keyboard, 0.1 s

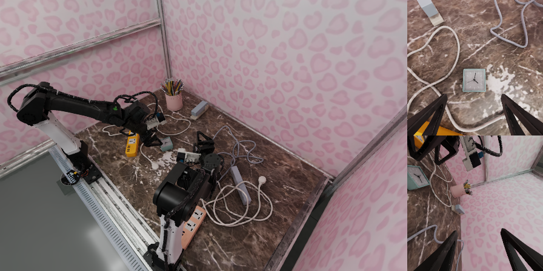R -26 654 555, -35 -6 94, 23 -97 2, 75. L -226 736 645, 54 81 23, 40 -1 -92, 94. Camera 826, 0 75 66, 100 0 0

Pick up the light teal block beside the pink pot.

L> d1 f2 x7
